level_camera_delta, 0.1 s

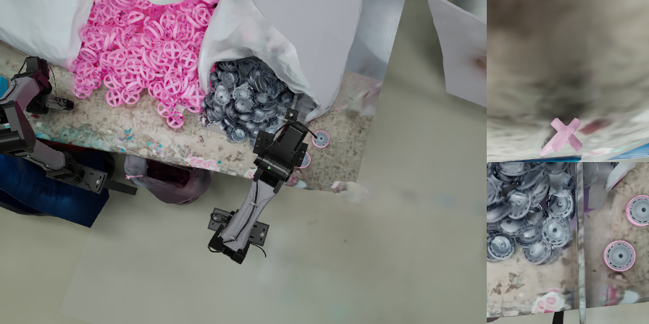R 124 1045 225, 15 89 44, 95 -1 -30, 92. L -742 1313 413, -55 83 -10, 5 -8 -100, 34. Camera 1351, 1 99 16, 100 -1 0

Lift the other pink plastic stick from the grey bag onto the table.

L498496500501500502501
